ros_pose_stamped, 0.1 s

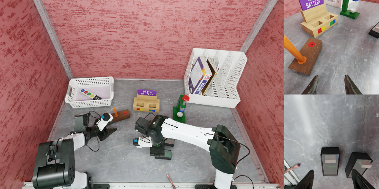R 186 -26 77, 2 -11 -99, 100 -6 3, 68. L 308 218 78, 51 -73 -46, -82 -57 0, 44. Camera -128 71 884, 64 -2 -77, 0 -100 2
right_pose: {position: {x: 0.1860, y: -0.0262, z: 0.0765}, orientation: {x: 0.728, y: 0.684, z: -0.029, w: 0.045}}
right_gripper: {position: 0.0681}
left_pose: {position: {x: 0.3076, y: 0.2175, z: 0.0780}, orientation: {x: 0.755, y: -0.396, z: 0.463, w: 0.241}}
left_gripper: {position: 0.0445}

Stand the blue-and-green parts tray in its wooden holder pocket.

right_pose: {position: {x: 0.1798, y: -0.0397, z: 0.0721}, orientation: {x: 0.727, y: 0.678, z: -0.078, w: 0.078}}
right_gripper: {position: 0.0680}
left_gripper: {position: 0.0450}
